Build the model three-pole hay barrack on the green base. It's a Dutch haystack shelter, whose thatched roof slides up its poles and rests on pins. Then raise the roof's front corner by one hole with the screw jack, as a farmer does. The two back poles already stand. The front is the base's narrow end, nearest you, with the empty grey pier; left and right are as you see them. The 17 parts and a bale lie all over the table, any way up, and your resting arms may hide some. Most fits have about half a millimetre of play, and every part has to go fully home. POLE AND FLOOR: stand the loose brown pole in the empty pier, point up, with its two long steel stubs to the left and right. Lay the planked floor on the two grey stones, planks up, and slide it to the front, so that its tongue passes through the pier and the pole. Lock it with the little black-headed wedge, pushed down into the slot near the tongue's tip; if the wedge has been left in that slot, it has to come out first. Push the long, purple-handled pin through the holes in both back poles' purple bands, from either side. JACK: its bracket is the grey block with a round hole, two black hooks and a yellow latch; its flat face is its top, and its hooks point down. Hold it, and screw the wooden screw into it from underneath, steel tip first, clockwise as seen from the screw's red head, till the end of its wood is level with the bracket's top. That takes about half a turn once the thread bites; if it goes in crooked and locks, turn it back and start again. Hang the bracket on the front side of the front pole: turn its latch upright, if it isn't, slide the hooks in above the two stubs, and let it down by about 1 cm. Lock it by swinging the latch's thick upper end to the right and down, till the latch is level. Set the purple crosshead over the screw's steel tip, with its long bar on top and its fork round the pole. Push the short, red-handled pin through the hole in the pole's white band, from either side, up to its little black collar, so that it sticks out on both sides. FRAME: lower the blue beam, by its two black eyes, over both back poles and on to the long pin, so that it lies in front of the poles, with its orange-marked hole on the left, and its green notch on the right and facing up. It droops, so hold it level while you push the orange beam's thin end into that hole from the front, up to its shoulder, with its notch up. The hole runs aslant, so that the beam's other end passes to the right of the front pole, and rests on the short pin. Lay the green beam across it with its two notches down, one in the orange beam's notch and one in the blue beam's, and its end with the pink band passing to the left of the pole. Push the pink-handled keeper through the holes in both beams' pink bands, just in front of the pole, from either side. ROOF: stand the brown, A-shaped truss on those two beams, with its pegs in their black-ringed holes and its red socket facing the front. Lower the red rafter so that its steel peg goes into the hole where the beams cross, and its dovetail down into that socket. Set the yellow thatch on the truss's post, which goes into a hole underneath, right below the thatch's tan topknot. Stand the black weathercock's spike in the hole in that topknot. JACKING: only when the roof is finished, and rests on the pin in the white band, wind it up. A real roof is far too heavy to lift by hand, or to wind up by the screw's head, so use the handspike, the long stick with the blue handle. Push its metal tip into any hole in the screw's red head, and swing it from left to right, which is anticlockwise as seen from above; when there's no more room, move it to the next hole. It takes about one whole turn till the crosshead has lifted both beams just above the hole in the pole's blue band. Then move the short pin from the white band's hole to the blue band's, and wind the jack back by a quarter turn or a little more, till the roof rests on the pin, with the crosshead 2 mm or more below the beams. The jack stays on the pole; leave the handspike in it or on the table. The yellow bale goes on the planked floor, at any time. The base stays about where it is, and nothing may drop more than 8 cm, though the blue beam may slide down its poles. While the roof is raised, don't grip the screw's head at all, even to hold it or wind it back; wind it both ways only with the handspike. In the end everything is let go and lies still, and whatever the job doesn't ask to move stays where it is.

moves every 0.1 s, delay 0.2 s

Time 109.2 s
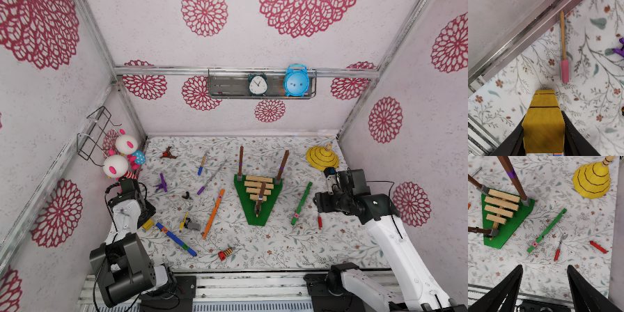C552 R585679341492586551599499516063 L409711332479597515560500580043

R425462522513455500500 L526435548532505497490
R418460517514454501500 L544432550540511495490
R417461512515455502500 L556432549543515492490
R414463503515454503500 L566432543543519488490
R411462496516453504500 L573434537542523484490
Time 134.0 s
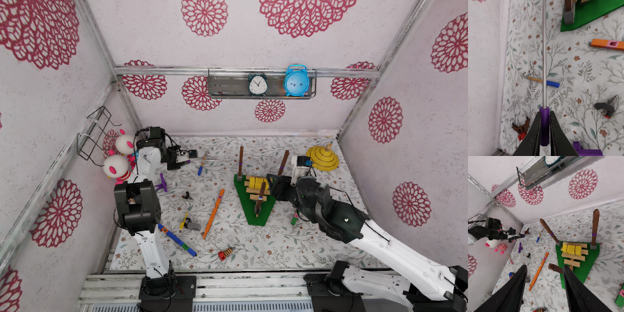C552 R532644345458537583583552519053 L450692397547579538503542409014

R448519505494517538500 L520495492502508497490
R459543512492521533500 L522496488500507496490
R472554512492523532500 L518493490501506496490
R477555508493524532500 L513488493502504496490
R483560500495522530500 L509485496504503496490
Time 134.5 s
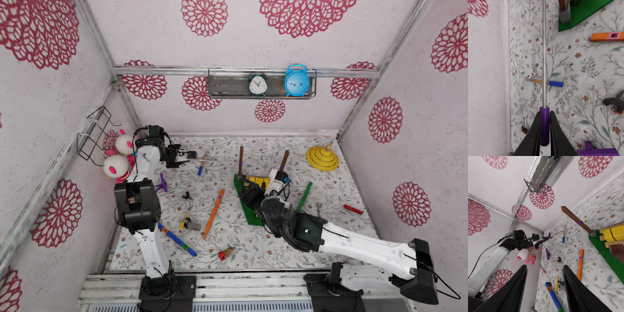C552 R509651342458525587558581505053 L452692398549578537495546411014

R487564495497520527500 L508484496504503497490
R494562491498517520500 L508484497504503497490
R498556490499514515500 L508483497504503497490
R501536492501511513500 L507485497503503497490
R503524495502509511500 L505490498502502498490
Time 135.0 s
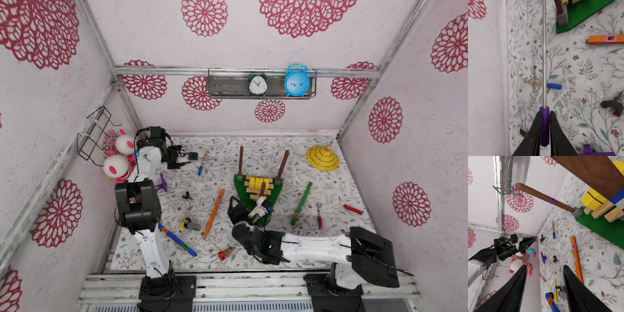C552 R503682340472526592540591486053 L453692397550578537494546411014

R503515497502507507500 L503497498
R502513497501505504500 L501501499
R502509498501503501500 L500502499
R502507498 L500502499
R502505500501503500500
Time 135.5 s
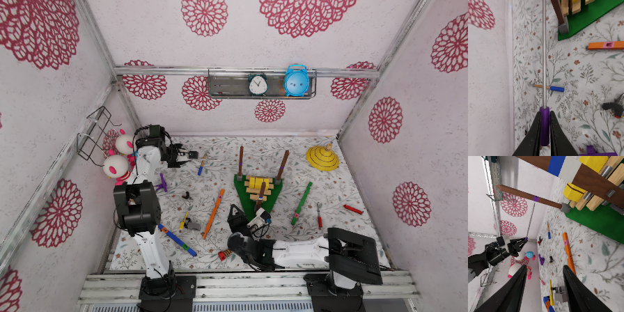C552 R503691338476525594532593483053 L455688397553576538494549413014

R502504500502503500500
R501504499
R501504499
R501503499
hold
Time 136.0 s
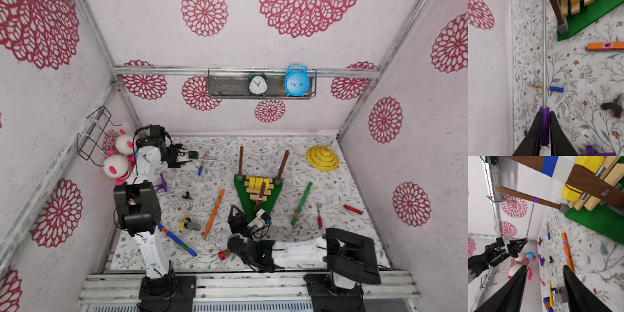C552 R504692338477524594531594483053 L455688396553576538494548413014

hold
hold
hold
hold
L501502502
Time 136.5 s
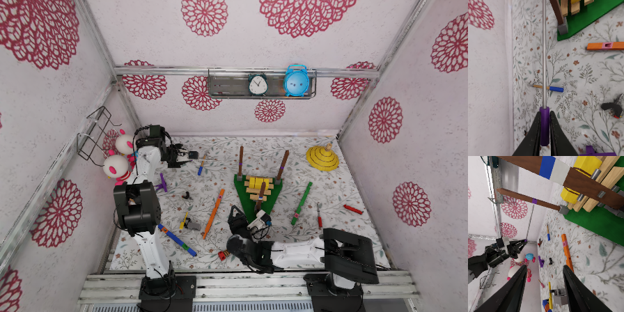C552 R504693338479523595531594484053 L455688396553576538494548413014

L502503503500501500490
L502503503
L501503503
L500503503
L500503503
L499503503
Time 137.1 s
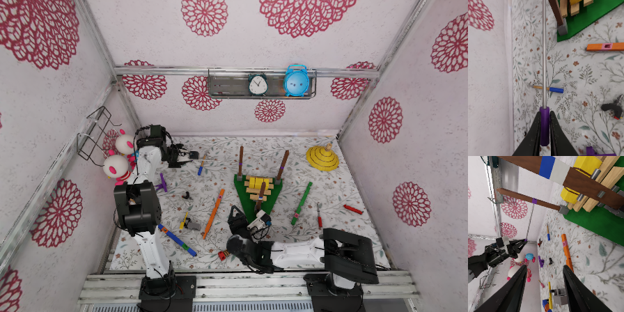C552 R504693338478523595531594484053 L455688396553576538493548413014

L499503503
L500503503
L500503503
L500503503
L500502503
L500501502
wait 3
L499497502
L499496502
L500497501
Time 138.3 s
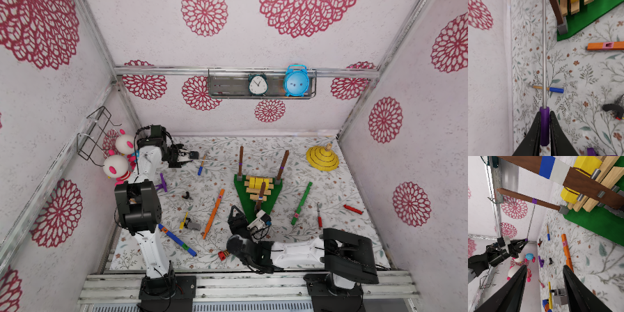C552 R504693338478523595531594484053 L455689397553576537493548413014

hold
L501502498
L501502498
L501502498
L501502498
L500501498
hold
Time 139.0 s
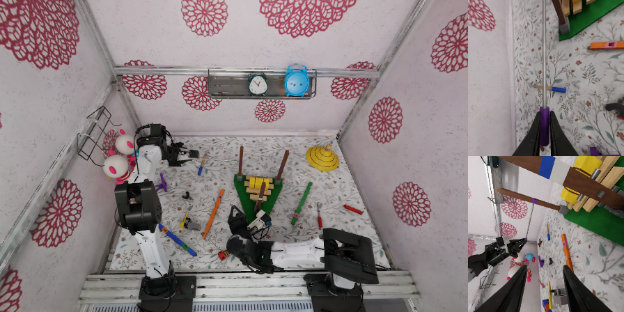C552 R504693338478523595531594484053 L455688398553575538492549413014

hold
hold
hold
hold
R481523494486483488476 L502501501
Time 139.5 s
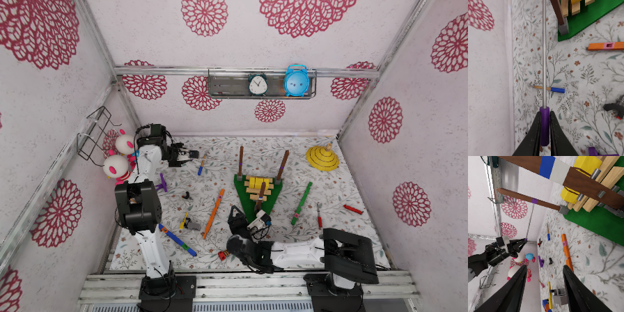C552 R504693338478523595531594484053 L456688397553576537492548413014

R462546488472466477476 L505501501500501500490
R452545486463459476487 L507502502
R453537488460460480500 L509502502
R467522486460463484500 L509501502
R479512483461465486500 L509499502500501500490
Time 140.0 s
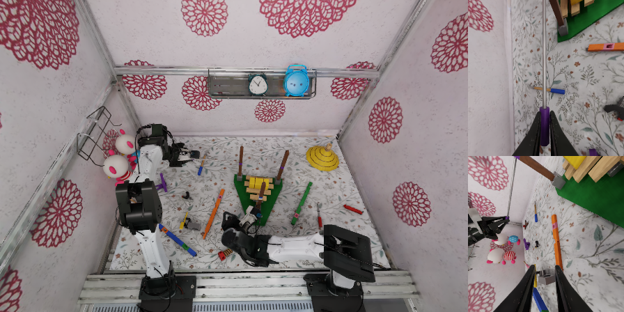C552 R493702336461549578551582474029 L457689397554576537492548413014

R490488506470473492500 L508500502
R494468530478481498500 L507500502
R504456545487488502500 L503500502
R513453548492493503500
R521452544496496504500
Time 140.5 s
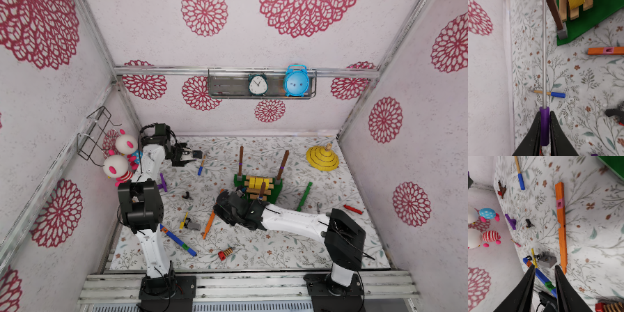C552 R484697343447575541567566465029 L459689398555576536490548413014

R523450544498498506500
R527445544500501510500
R529442543502503512500
R534442536501504513500
R537438529501504514500
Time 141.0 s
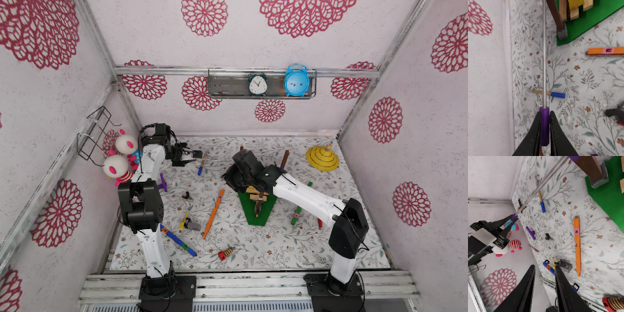C552 R493677365442571539560570462029 L459689398555576535490548413014

R546438522499505514500
R555437517498506513500
R564442511495509513500
R568448507492510512500
R571457499489511512500
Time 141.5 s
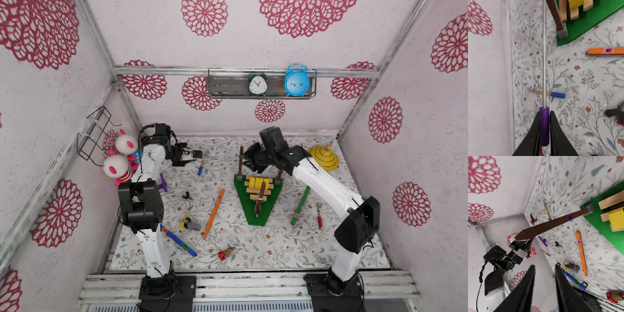C552 R511663380439566543547574452029 L460689398555576535490548413014

R570460494487511512500
R569459488489510513500
R566453486493508515500
R564462498497507515500
R562471511499507515500
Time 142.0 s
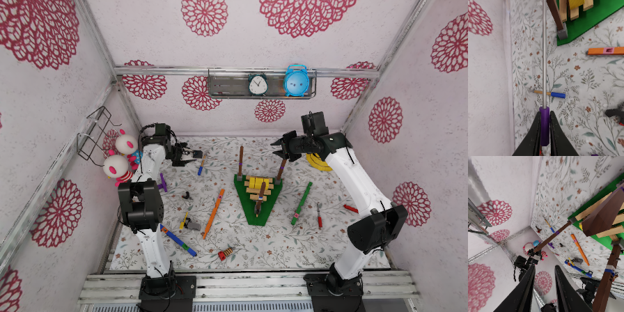C552 R542653385439567544528569433029 L460689398555576535490548413014

R556500521493507515500
R550525527485508515500
R532553521474508514500
R517565513467508514500
R497562496464507513500
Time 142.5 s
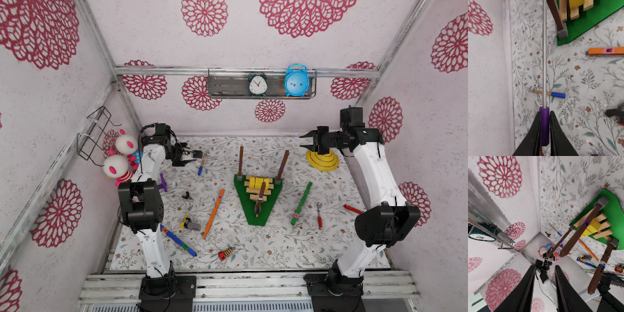C552 R569654393437563546505562422029 L460689398555576536490548413014

R483558486462506512500
R478550480465505509500
R476549478467504507500
R482537480474504506500
R488526484479504505500
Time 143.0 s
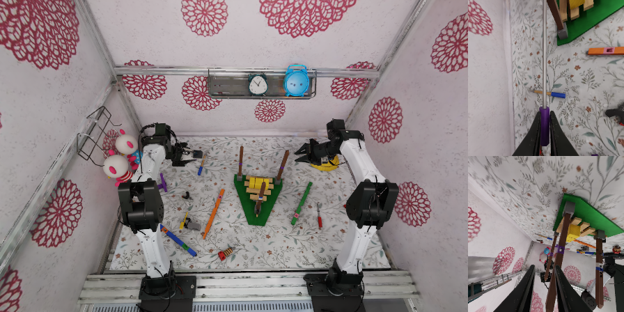C552 R569682393433572520494521403029 L460689398554576536490548413014

R493514489486503504500
R494508493491502504500
R494503494494501503500
R495500495495501503500
R496500495496501503500
